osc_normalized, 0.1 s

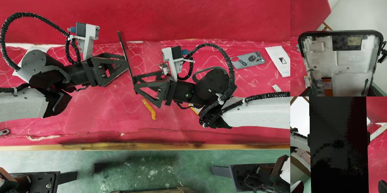R 261 11 208, 19 97 13, 71 -4 -71, 94. L 299 46 247, 13 -97 18, -73 3 68, 69. Camera 63 6 554, 41 -2 -91, -3 -100 1

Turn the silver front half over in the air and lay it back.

[0.000, 0.000, 0.000, 0.000, 0.000, 0.000, -1.00, 0.000, 0.000, 0.000, 0.000, 0.000, 0.000, -0.25]
